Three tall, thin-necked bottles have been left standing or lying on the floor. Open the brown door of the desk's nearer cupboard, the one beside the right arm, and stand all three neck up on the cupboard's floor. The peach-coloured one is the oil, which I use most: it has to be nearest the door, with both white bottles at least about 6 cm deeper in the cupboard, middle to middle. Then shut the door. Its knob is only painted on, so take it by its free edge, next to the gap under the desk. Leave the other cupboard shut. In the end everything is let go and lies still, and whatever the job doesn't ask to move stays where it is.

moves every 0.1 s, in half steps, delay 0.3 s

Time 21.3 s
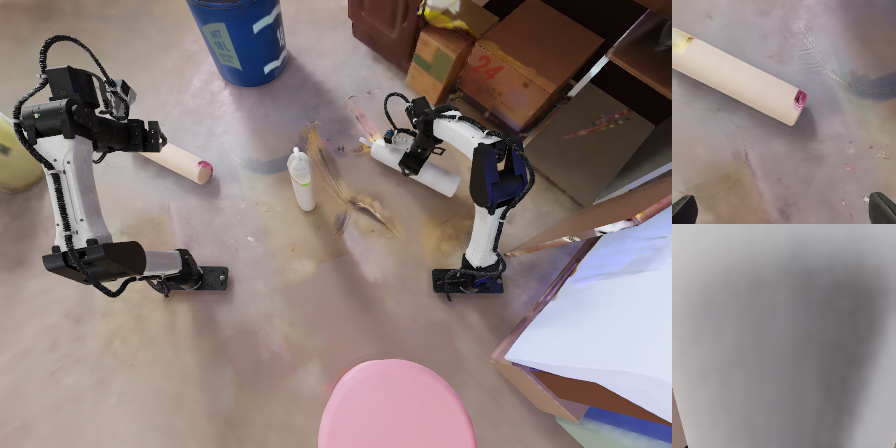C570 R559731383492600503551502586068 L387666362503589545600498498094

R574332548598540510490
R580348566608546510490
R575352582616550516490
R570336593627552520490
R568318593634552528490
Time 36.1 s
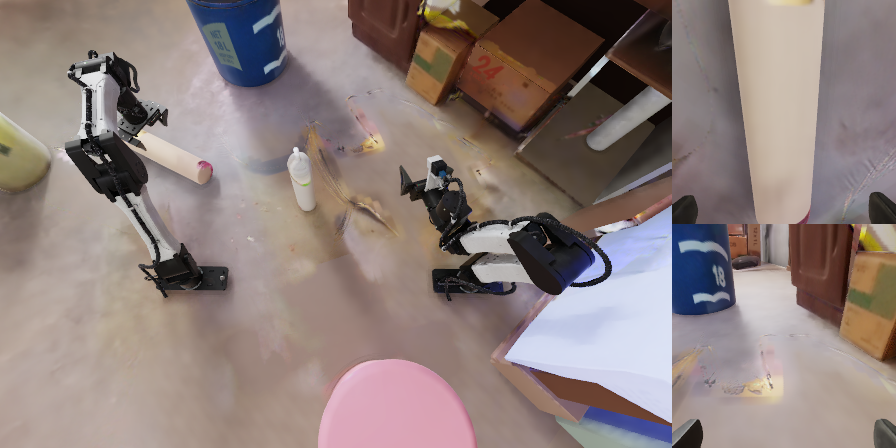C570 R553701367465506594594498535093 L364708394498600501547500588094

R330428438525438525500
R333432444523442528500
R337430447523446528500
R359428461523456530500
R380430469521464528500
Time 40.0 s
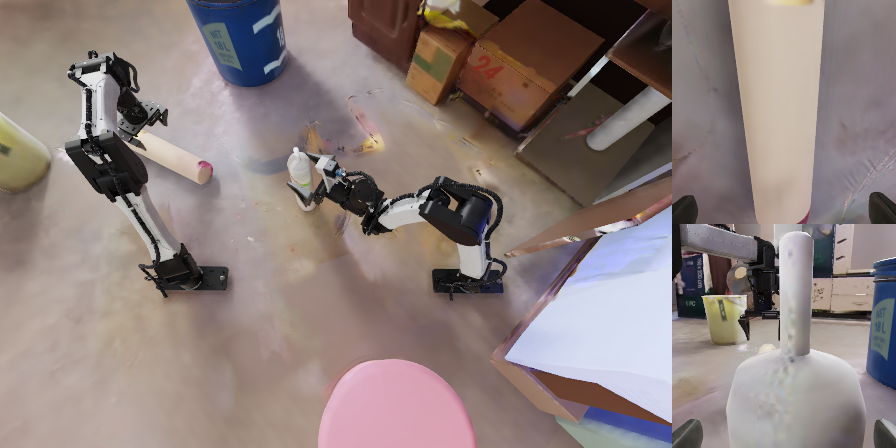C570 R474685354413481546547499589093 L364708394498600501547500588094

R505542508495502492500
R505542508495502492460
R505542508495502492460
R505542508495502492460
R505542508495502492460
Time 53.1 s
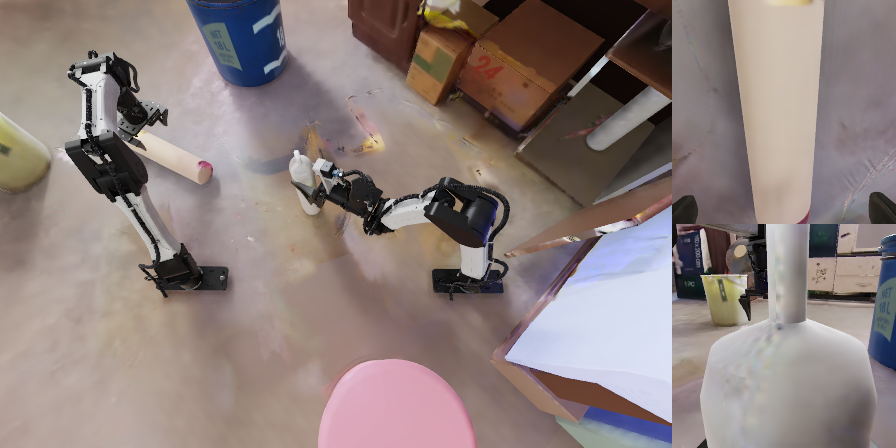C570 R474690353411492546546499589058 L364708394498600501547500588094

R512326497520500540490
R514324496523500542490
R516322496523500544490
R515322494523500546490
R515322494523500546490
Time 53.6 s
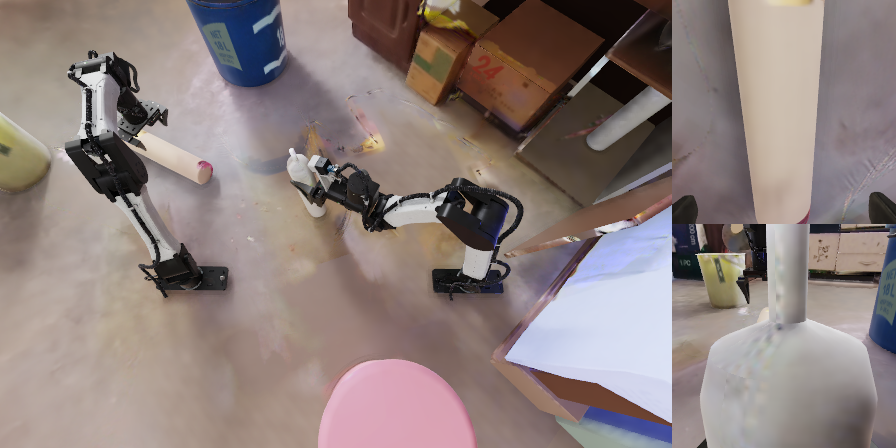C570 R474690353411502546546499589058 L364708394498600501547500588094

R532322501525506544490
R549340507522510540490
R585372521520520532490
R613408540517532524490
R651440558514544519490
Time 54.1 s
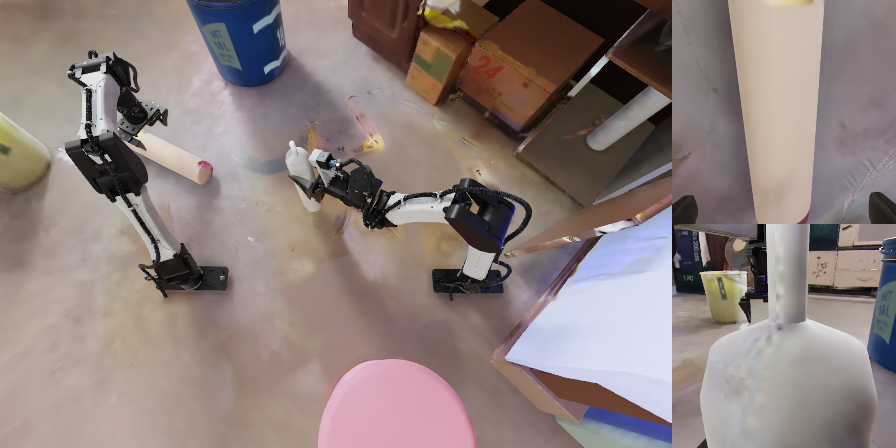C570 R474679353411493546546499589058 L364708394498600501547500588094

R672460568514554515490
R682470569514558515490
R684470564514560515490
R685470558516560516490
R687470552516560516490
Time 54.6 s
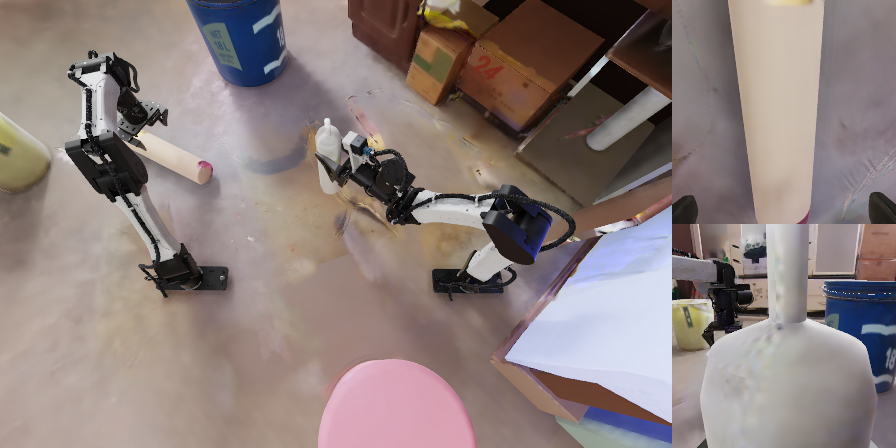C570 R492667360420485558559498581058 L364708394498600501547500588094

R686474548516562514490
R686478544516562514490
R687482540513562513490
R687488536513562511490
R688492528511564509490
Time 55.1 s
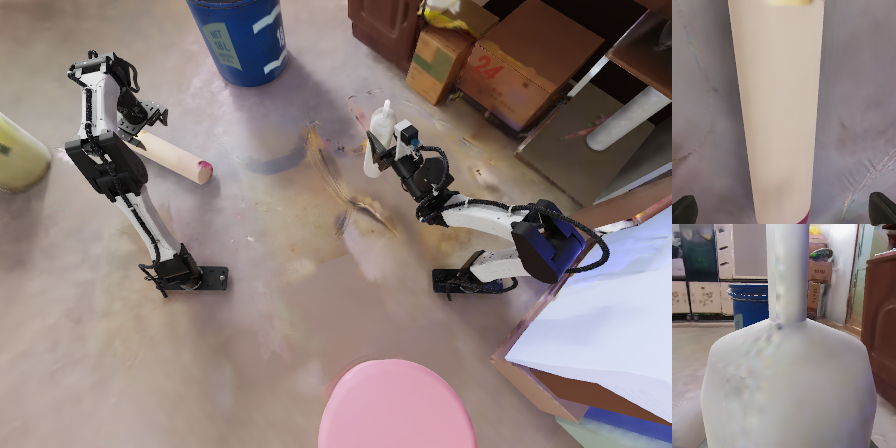C570 R528667375449482584586497551058 L364708394498600501547500588094

R685494522511564507490
R684494510507564507490
R685492502507564505490
R680492487503562506490
R670502475496560502490
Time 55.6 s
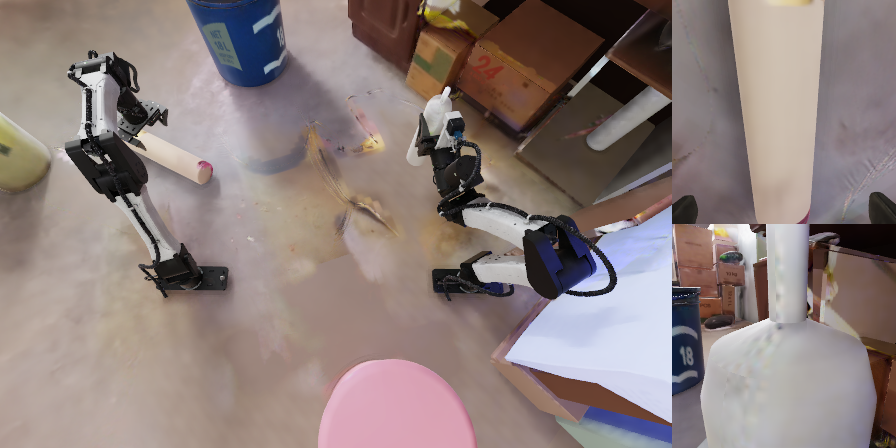C570 R560667385483480596599497517058 L364708394498600501547500588094

R641516467488552501490
R615526463482546500490
R579536471480532500490
R556542478480524498490
R533542490484514498490
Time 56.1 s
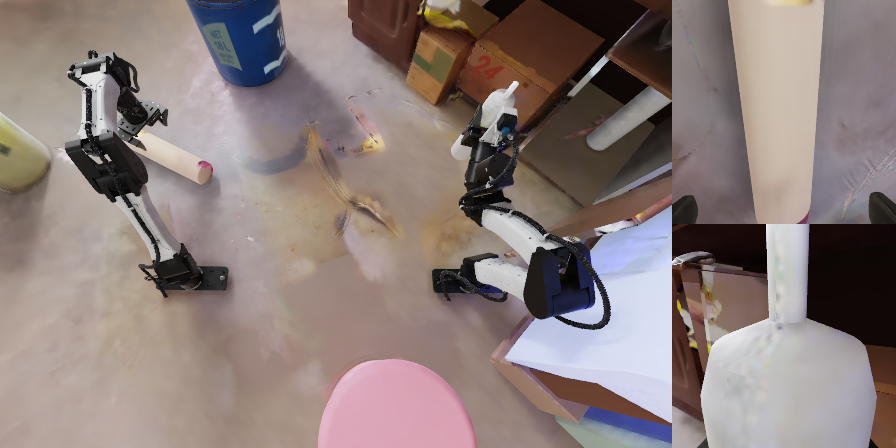C570 R597660383526476593596502473058 L364708394498600501547500588094

R518540496488508497490
R510534497490506499490
R508530497494504499490
R508526497494504499490
R508524497
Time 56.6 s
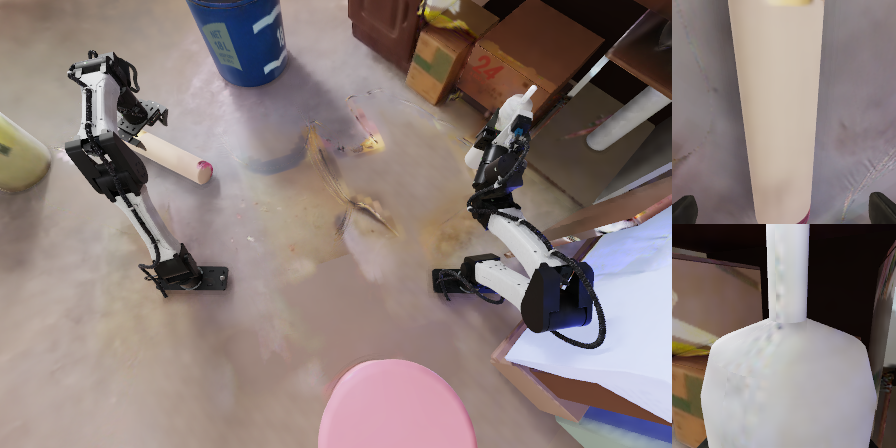C570 R605661380537482591593500463058 L364708394498600501547500588094

R506520497
R506514497
R504504498
hold
R502496500
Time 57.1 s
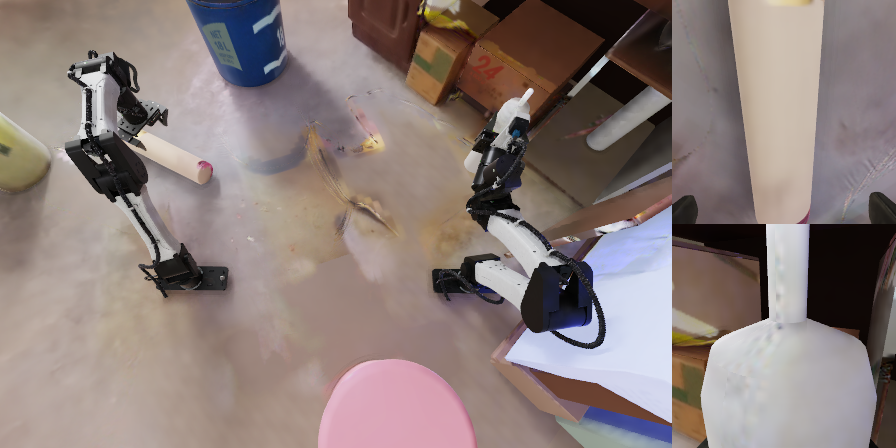C570 R605665380537485592593499462058 L364708394498600501547500588094

R502496500
R500496500
R500496500
R498496500
hold
hold
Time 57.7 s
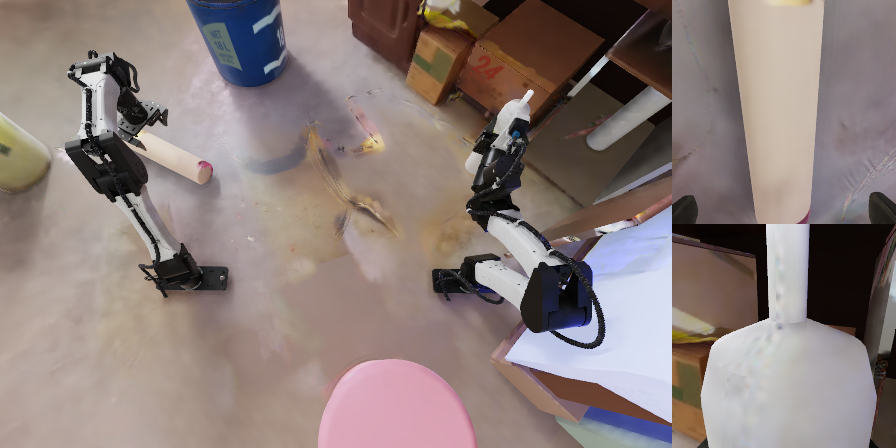C570 R606665380538485591592498461058 L364708394498600501547500588094

hold
hold
hold
R519504494504506500490
R539504486506512499490
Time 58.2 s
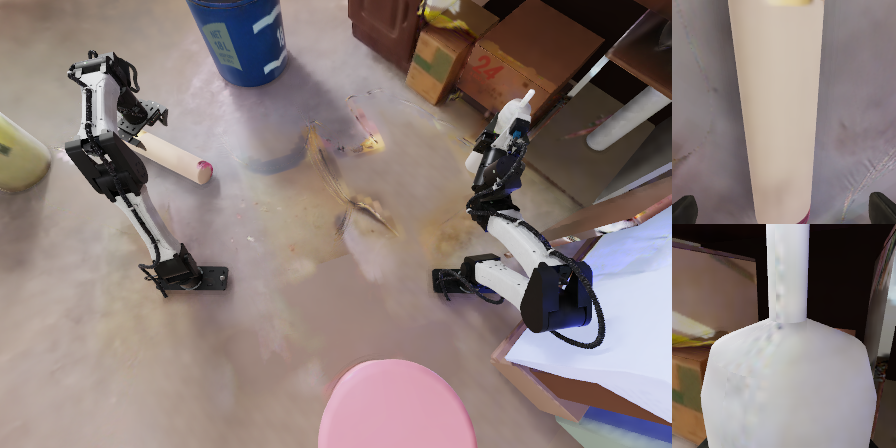C570 R606665380538484591592499461058 L364708394498600501547500588094

R572510474508520499490
R593512466508526497490
R616522457506534499490
R624528452504536500490
R628526454502534500490
R626524456502532500490
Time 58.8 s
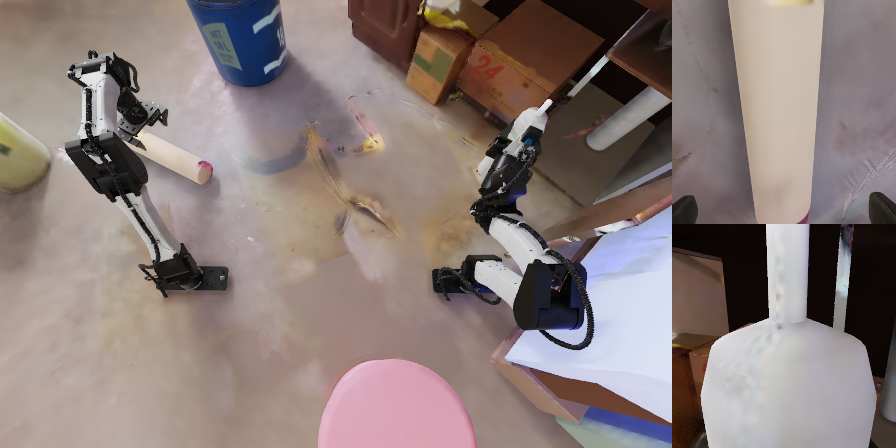C570 R617668376549483585587500450058 L364708394498600501547500588094

R609496482508522499490
R591472508516512496490
R574462548516500496490
R566446573519492494490
R564440586521488492490
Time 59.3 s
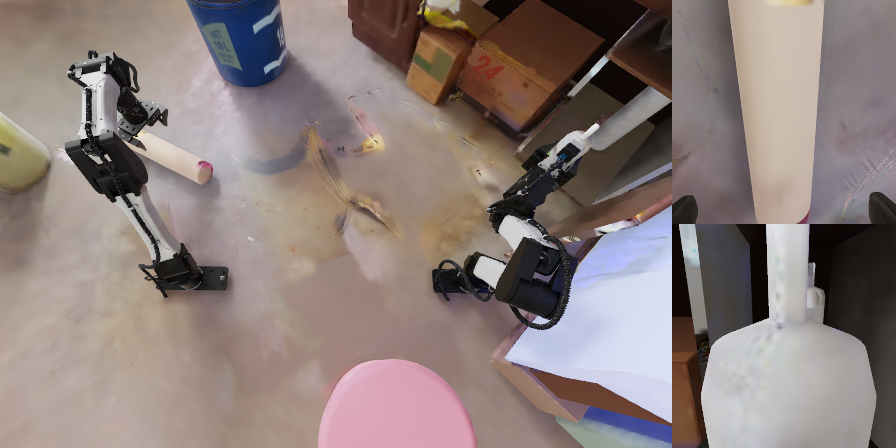C570 R649676364576486564564497423058 L364708394498600501547500588094

R564446588519486492490
R568462591511486495490
R572472593508484497490
R575482596504484502490
R577492598500484504490
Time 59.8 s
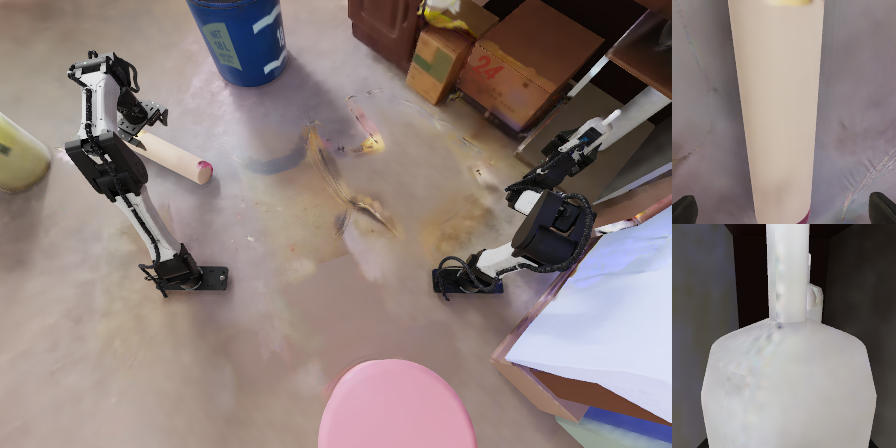C570 R665677377577485562562498422058 L364708394498600501547500588094

R577494598499484506490
R577498598497484506490
R579496596497484506490
R579494594499486506490
R572490585500488504490
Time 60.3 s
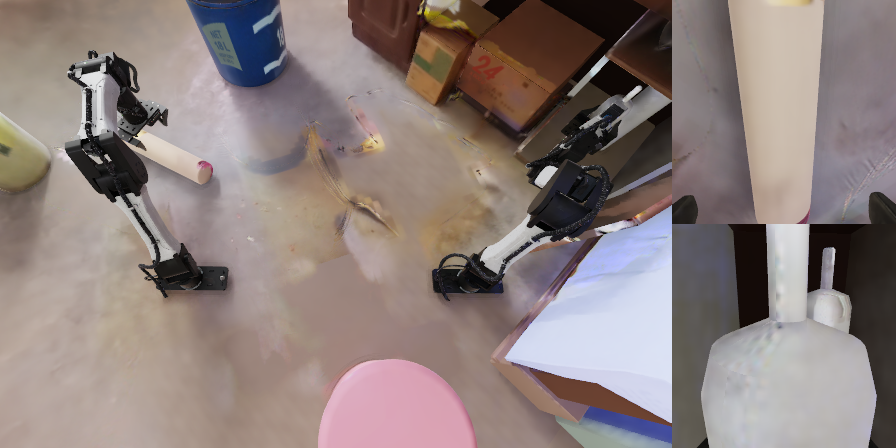C570 R682676394574484565566498425058 L364708394498600501547500588094

R565486575500488504490
R546482557502490502490
R535478542504492502490
R516478520506496499490
R503480508508500497490
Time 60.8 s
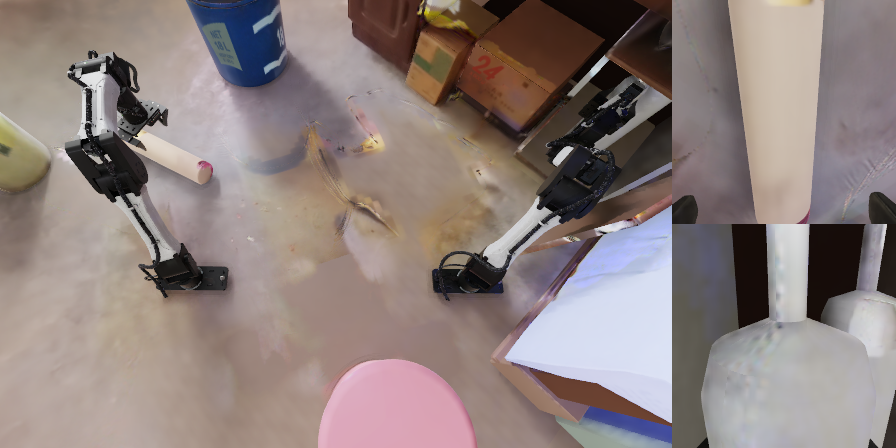C570 R697676410572484568569498427058 L364708394498600501547500588094

R500492504506500497490
R500502504506500497490
R498512504506498497490
R498520504506498497490
R498520502506498497490
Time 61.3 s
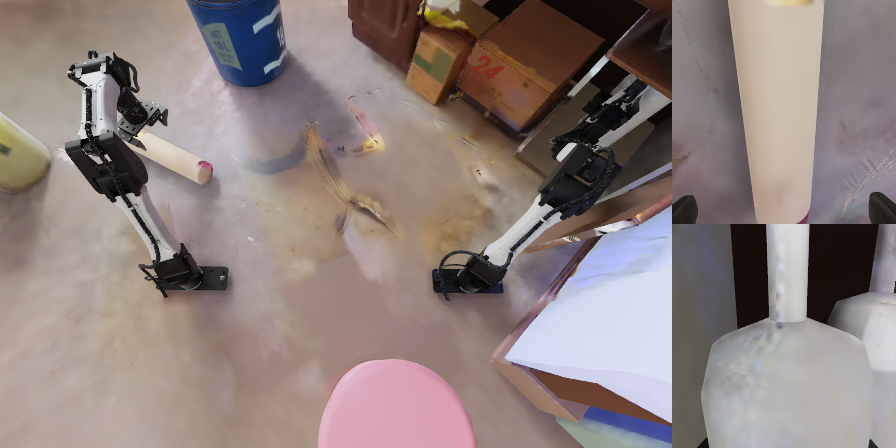C570 R699677413571484568569498428058 L364708394498600501547500588094

R496516502506498497490
R496522504504498500490
R499526508500496502490
R499526508
R499526508
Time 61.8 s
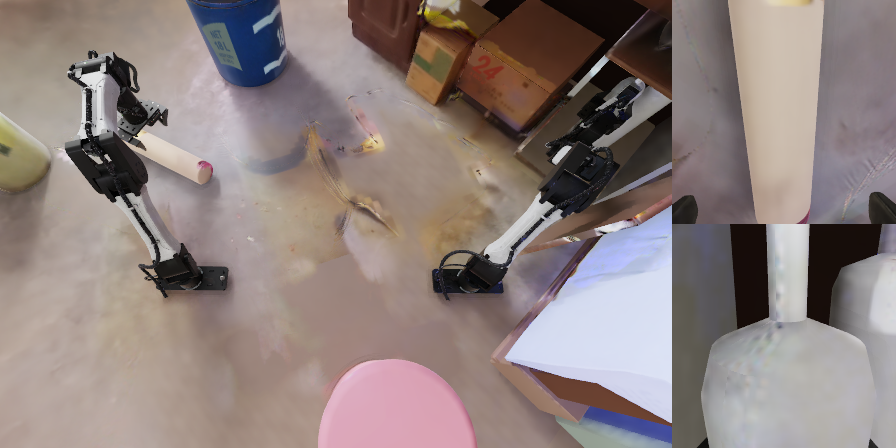C570 R700682413571484568569498428058 L364708394498600501547500588094

R499526506496498504490
R499526506496498504490
R499526506496498504490
R499526506496498504490
R499526506497498506490
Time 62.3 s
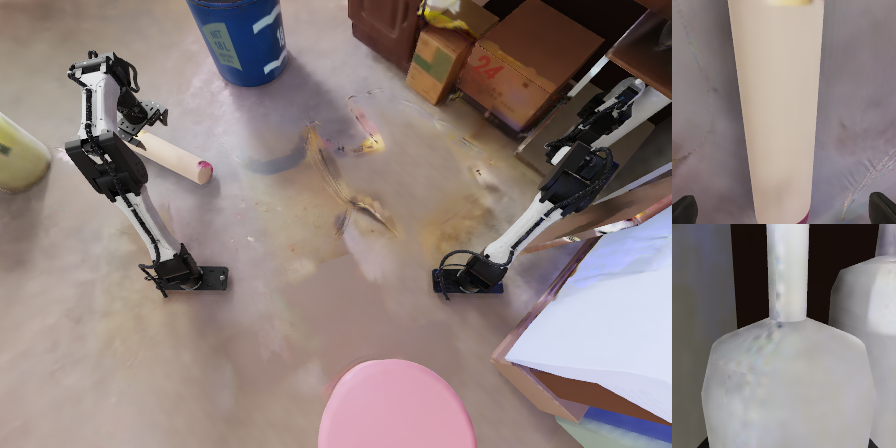C570 R700682413571482568569498428058 L364708394498600501547500588094

R501524506495498507490
R501524506495498507490
R500524504495498507490
R501524506495498507490
R500524504495498507490
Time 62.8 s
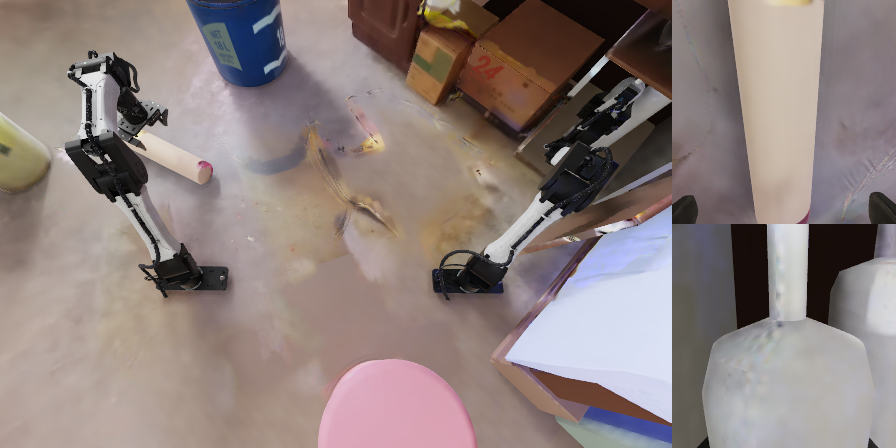C570 R700682413571480568569498428058 L364708394498600501547500588094

R500524504495498507490
R500522504495498507490
R501522506495498507490
R500522504495498507490
R500522504495498507490
R502522504494498505490
R502522504494500505490
R500520504494500505490
R500520504494500505490
R500520504494500505490
R502520504494500505490
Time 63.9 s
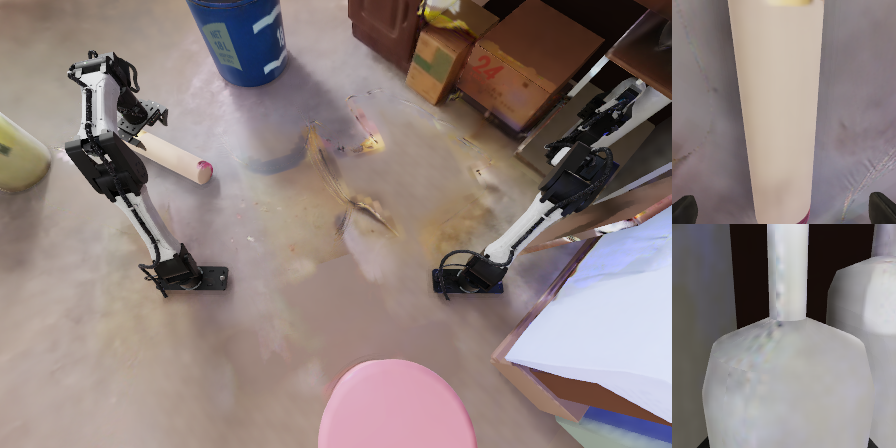C570 R700682413571480568569499428058 L364708394498600501547500588094

R500520504494500505490
R500520504494500505490
R504474502502500498490 L478512517509498511500
R510428501511502493490 L458522535520498522500
R508430501511502491490 L445552534523498528500
R504430498511502491490 L435568531524498532500
R499430492515502488490 L440580525517498526500
R499430492515502486490 L446584522510500519500
R499430492515502486490 L456584521507500513500
R499430492515502486490 L463594514501500510500
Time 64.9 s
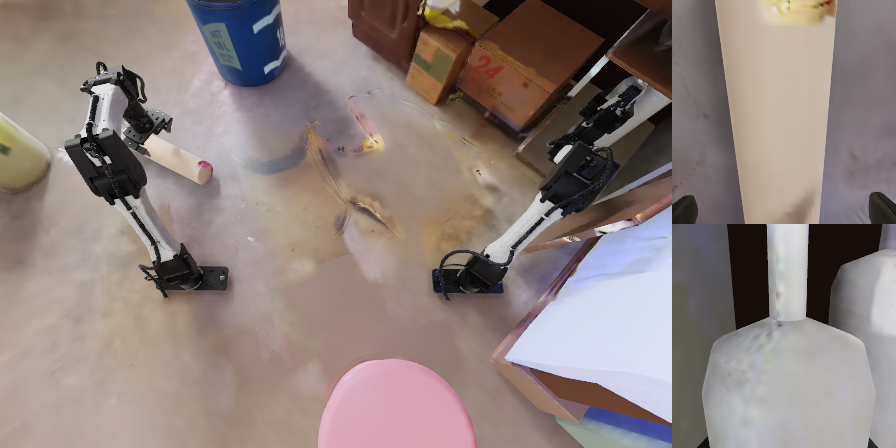C570 R701683414571484568569499428058 L361720394492600504547500588094

R500468496507500493537 L472594505495500507500
R500506502498500500537 L475590497492500505500
R500506502498500500530 L479562496492500505500
R500506500 L479540496495500507500
R487508487494500501500 L488516501498500502500
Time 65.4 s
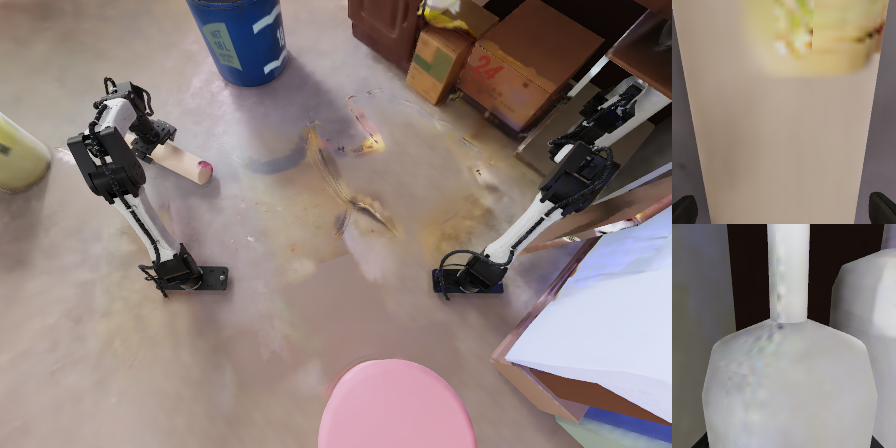C570 R702682414571484569569500428077 L358733396488599507546499589094

R475506475492502501500 L498502500498500500500
R446506448489502505500 L498504498498500500460
R421488424489502505500 L496504500498500500460
R394448399496504500500 L496504500498500500460
R383422388502506496500 L496504498498500500460
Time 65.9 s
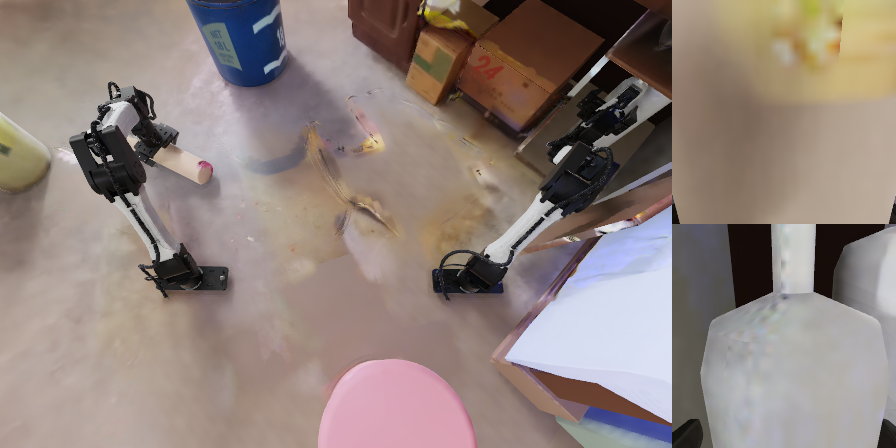C570 R700687413571489569570500428093 L358736396488599507546499589085

R378428378502510496500 L496504498498500500460
R381440372502514498500 L496504498498500500460
R385454368498516500500 L489462511505500506490
R389466367496518502500 L482418522513500509490
R398476380494514503500 L481352528521500512490
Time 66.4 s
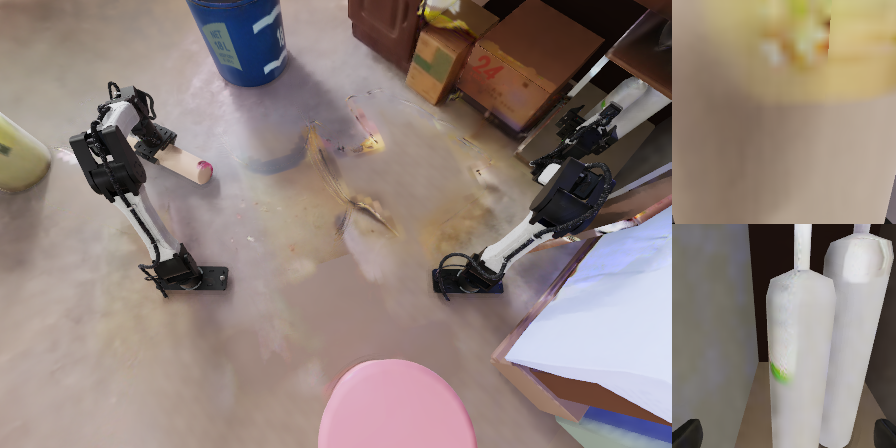C570 R679684395570497571571499430093 L358736396489599507546499589073

R406488392492510503500 L478288535530500517490
R397498419496490504500 L492262539536504516490
R381504441498470504500 L512256535542510514490
R370504468502450504500 L563260527549526507490
R360500491504434502500 L610264514552538500490
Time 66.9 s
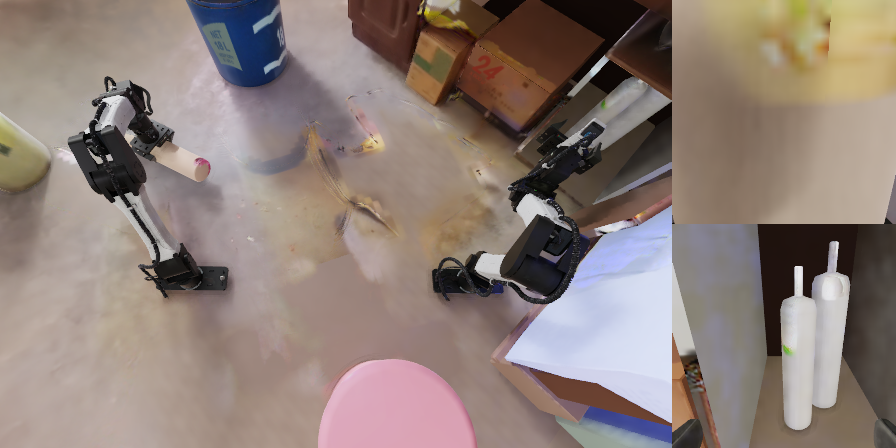C570 R655673375570495571571502430093 L358729396489599504546501589073

R354500508504422500500 L657280517558554494490
R349500514504416498500 L684294524565562487490
R344498513504412496500 L692318527570566482490
R340492509505408493500 L688342524570566480490
R339486501505408491500 L680358525572564478490
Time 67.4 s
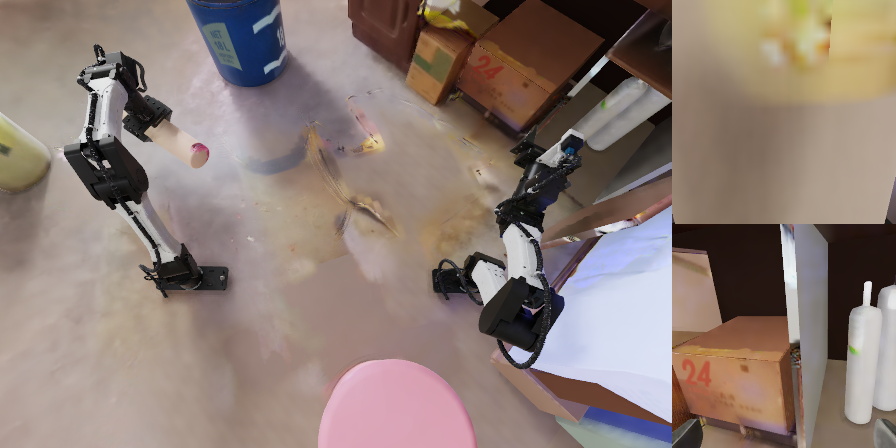C570 R630667370542489590590507458093 L371704399493598518560490580073

R339480495507406491500 L679360535578564477490
R337468485509406491500 L677358539584562475490
R339454481513406489500 L679348541589562470490
R342436473517406488500 L663350541585556469490
R347430466521408488500 L647352538581548467490
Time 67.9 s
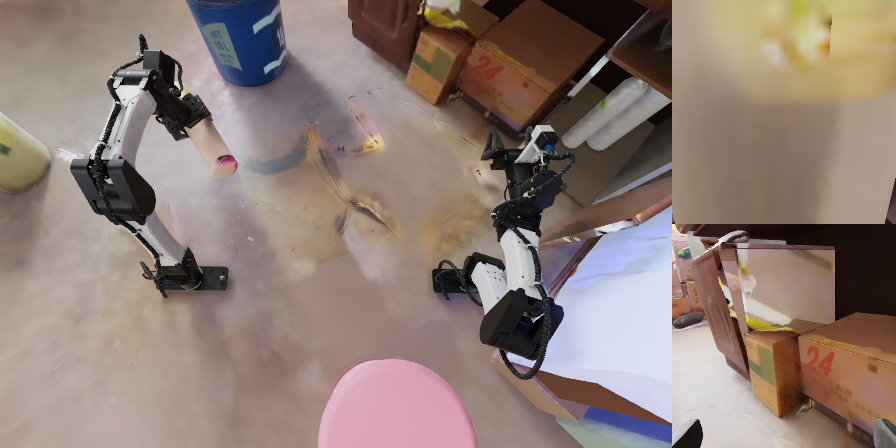C570 R603666373488488599599509513093 L406697394515595528583472549073

R355432459521410488500 L611364538571536468490
R363438457519412488500 L583374537563528471490
R385446456517424490500 L555368542559518473490
R403452456517434490500 L541360548560512475490
R431464461517452492500 L540352552561510473490
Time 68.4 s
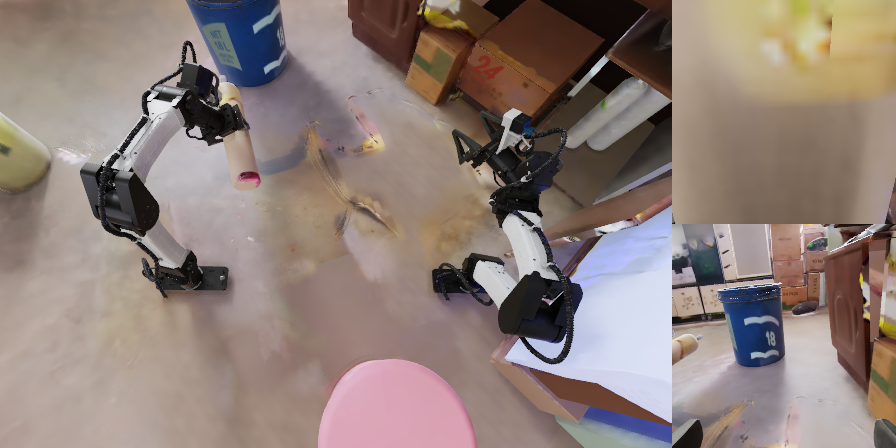C570 R575659371435487575575508566093 L431699391531590531590461521073

R452472467515466494500 L538352552561510473490
R473480475514480496500 L538354552561510473490
R486482481514490496500 L538354550561510473490
R495484487514496498500 L536358550560510475490
R497486490512500499500 L531370547554508478490
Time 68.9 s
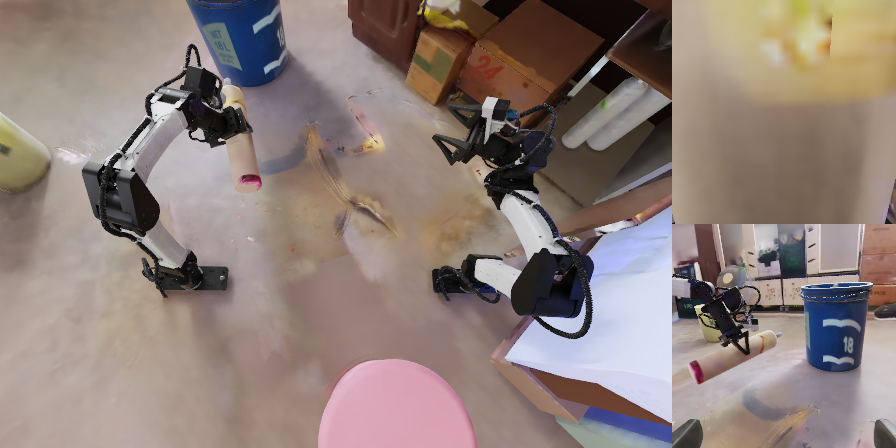C570 R559653367412488545545505589093 L432700390532590530590461519073

R497486492512502499500 L547386545552512478490
R497488494512502499500 L562404548550516480490
R497488494512502499500 L602410547556528478490
R500490496510502499500 L636408544563540473490
R502492496508502499500 L667398538575550468490
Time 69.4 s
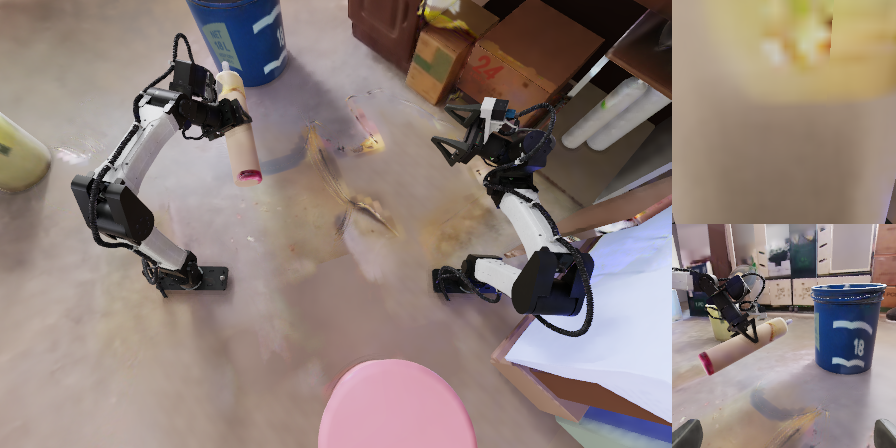C570 R558652365410488542542504591093 L435688391540582541587452510073

R502494498506504499500 L687392532582556461490
R502496498 L690388526586556458490
L690382524590554456490
L688380524592552454490
R503504506 L690386528593550450490
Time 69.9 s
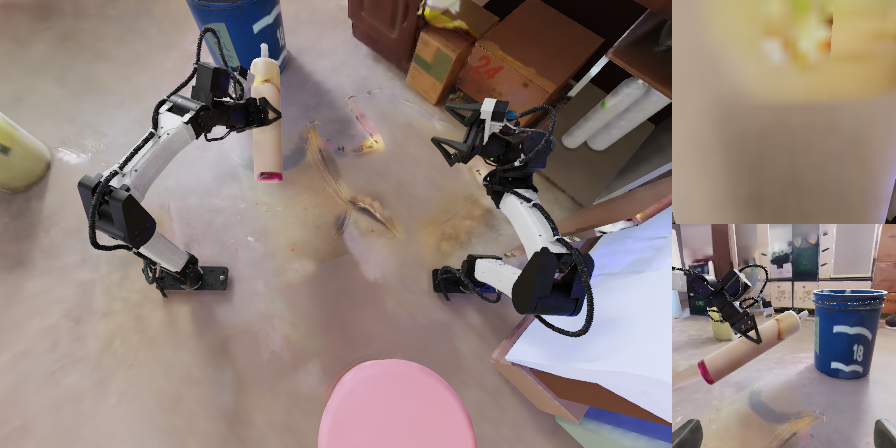C570 R557651365410486541541500591093 L460680390561566544579444474073

R501506506 L690400524593546450490
R500506504 L689406518593544448490
R500506502 L684396506596540443490
R500506502 L681372496602540437490
R500506502 L674346487609536428490
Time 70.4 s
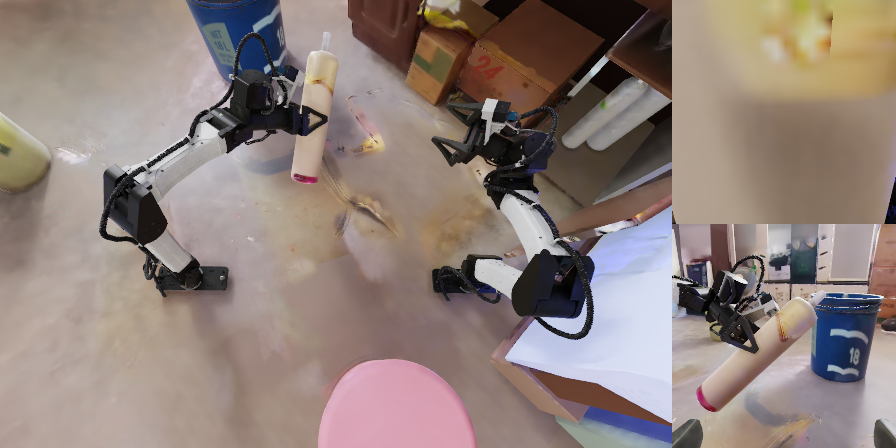C570 R558650364410486542543498590093 L493673385585540534552448432073

R500506502 L669326480616534419490
R500506502 L652322475614530415490
R500506502 L640330471610526416490
R500506500 L610352472596520421490
R500506500 L573374472579512431490
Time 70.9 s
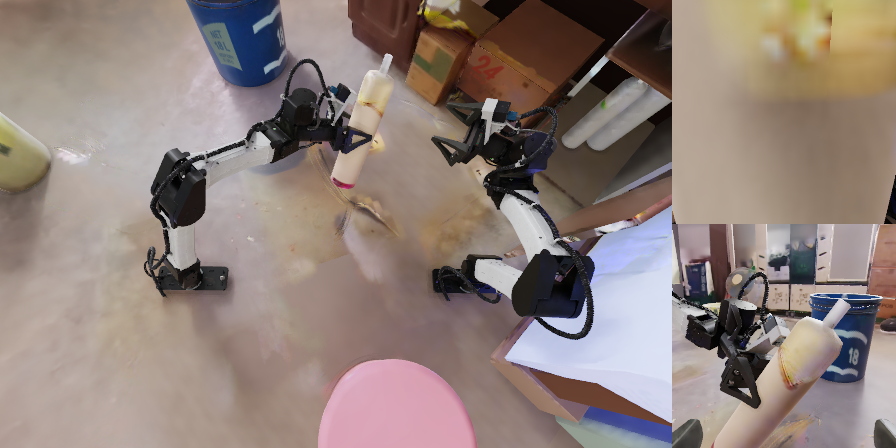C570 R558650365410485542543498590093 L523678379596523516524464410073

R500506502 L527384485558504443490
R500506500 L504382502547496447490
R500504500 L490372523543488447490
R500504500 L488368534541482447490
L488372534539482448490
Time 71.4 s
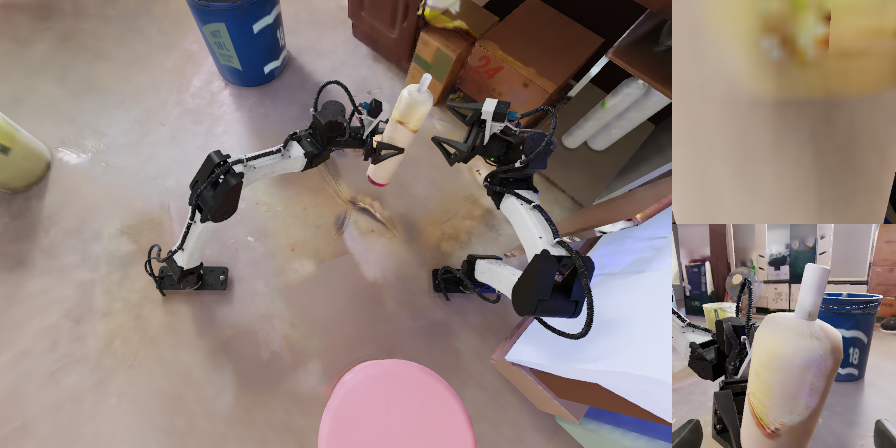C570 R558650365410486542543498590093 L543676370600504498498487401073

L487378532537482450490
L487386530535482452490
L486398522531484456490
L488412515528488461490
L491426507525492467490
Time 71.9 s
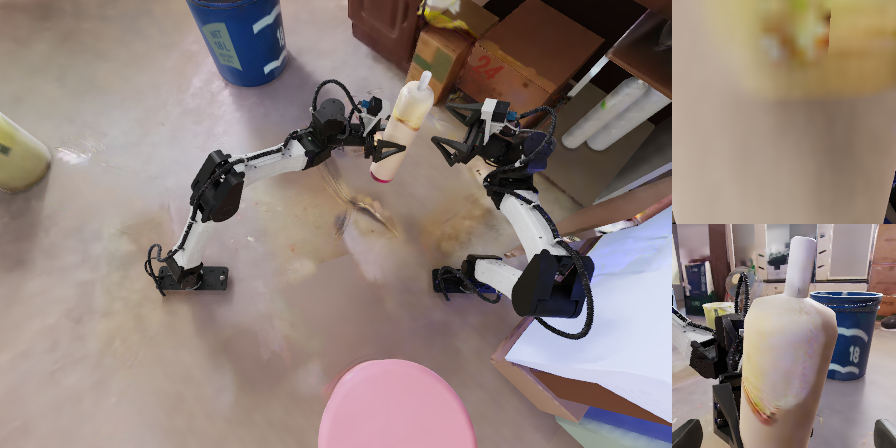C570 R558651365410486542543499590093 L543671371600499498498492400073

L492438499521494472490
L491444495518496476490
L491448491516498478490
L493452489516500480490
L493456489514500482490
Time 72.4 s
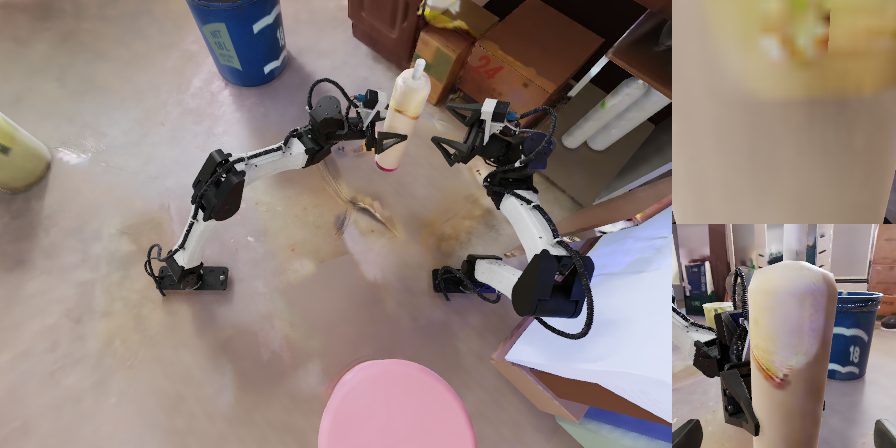C570 R558651365410486542543499590093 L543666374599490503503498400073

L493458489514502482490
L493458489514502482490
R488492521504506504500 L493458489514502482490
R476486541507512505500 L493458489514502482490
R455484551509512509500 L493458491514500482490
R444476556513510509500 L491458491514500482490
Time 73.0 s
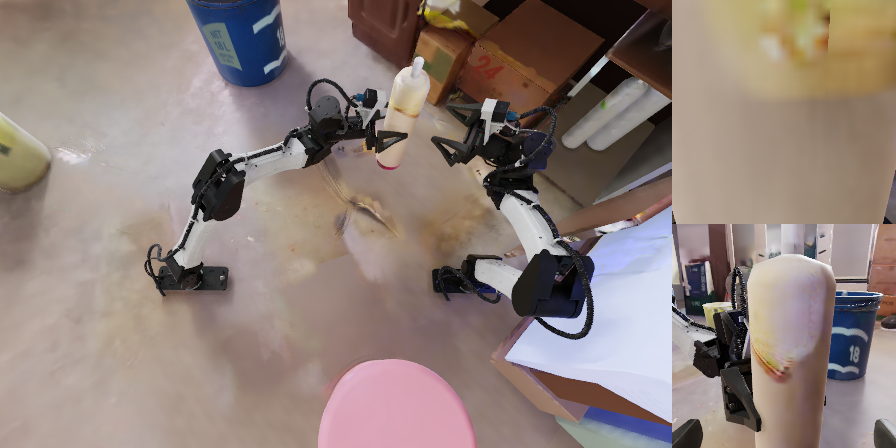C570 R558651365410486542543499590093 L543665375599489504504499400073

R447472550511508505500 L491460491514500482490
R456470543508508503500 L491460493514500482490
R464470536508508501500 L491460493514500482490
R464478536504508500500 L491460493514500482490
R462482536502506500500 L491462493512500483490
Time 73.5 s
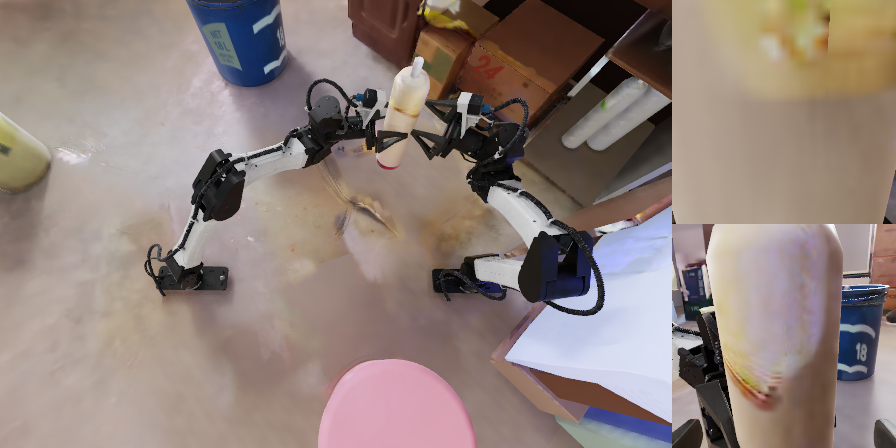C570 R547654371411485543543504590093 L543665375599488504504499400073

R461480534504506500500 L491462493512500485490
R465476530506504499500 L491462493512500485490
R469472526506502499500 L491462493512500485490
R480474520508504501500 L491462493512500485490
R490478515508504501500 L491462493512500485490
